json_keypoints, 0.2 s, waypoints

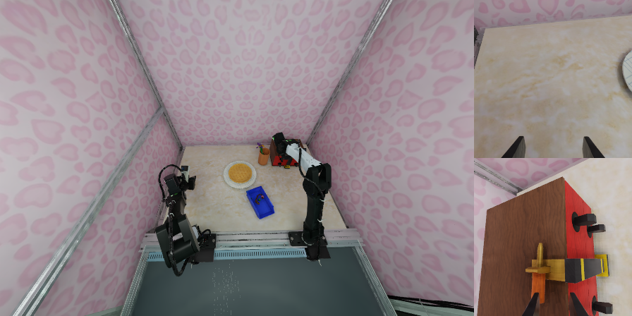R 492 -297 181, 43 -61 -67, -82 4 -57, 23. L 334 368 151, 86 -16 -48, -17 -99 1, 42. Camera -134 87 887, 64 -1 -77, -2 -100 -1
{"right": {"points": [440.6, -224.2, 260.4, 510.1, -298.1, 192.8, 474.4, -296.5, 168.2]}, "left": {"points": [230.0, 386.3, 208.3, 328.3, 336.8, 151.3, 339.0, 398.2, 150.3]}}

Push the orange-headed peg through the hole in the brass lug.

{"right": {"points": [401.4, -211.8, 263.0, 473.0, -281.7, 193.4, 437.6, -280.6, 169.1]}, "left": {"points": [229.8, 385.8, 207.9, 328.5, 336.3, 151.2, 339.2, 398.4, 150.7]}}
